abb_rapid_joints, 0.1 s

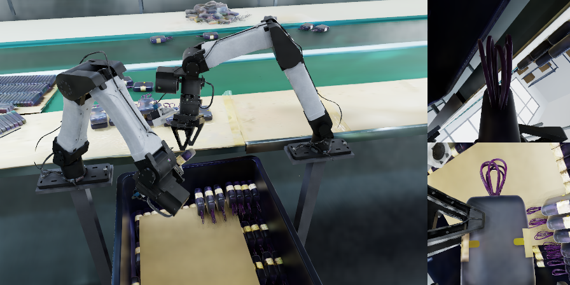R joints 82 121 101 -64 -26 17, -12 50 99, -43 16 -89, 81 -37 -46, 84. L joints -129 116 60 -60 -63 104, -47 91 55, 81 -41 -41, 58 53 62, 25. Camera -813 116 697, 79 -14 -60, -18 -98 0
T_ROB_R: MoveAbsJ [81.7,120.6,100.9,-64.5,-26.3,16.7], vmax, fine, tool0;
T_ROB_R: g_MoveTo 83.7;
T_ROB_L: MoveAbsJ [-129.5,115.9,60.3,-60.1,-62.6,104.1], vmax, fine, tool0;
T_ROB_L: g_MoveTo 24.9;

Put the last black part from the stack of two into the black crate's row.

T_ROB_R: MoveAbsJ [76.7,116.2,99.7,-68.4,-23.6,8.3], vmax, fine, tool0;
T_ROB_R: g_MoveTo 84.3;
T_ROB_L: MoveAbsJ [-129.7,117.7,62.5,-61.5,-58.0,99.1], vmax, fine, tool0;
T_ROB_L: g_MoveTo 14.0;
